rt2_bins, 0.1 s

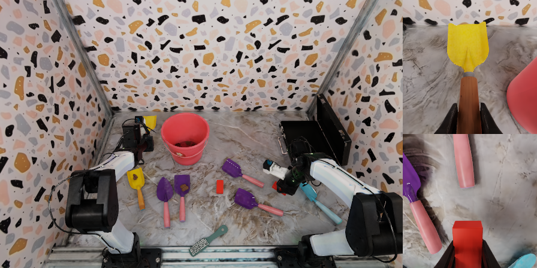R 243 -267 75, 10 13 -99, 77 -63 0, 29. L 452 309 138, 80 -1 -61, 1 -100 3, 23. Camera -138 67 871, 65 -1 -76, -1 -100 0

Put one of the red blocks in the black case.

0 128 128 128 128 128 128 255 132 127 117 129 127 123 255
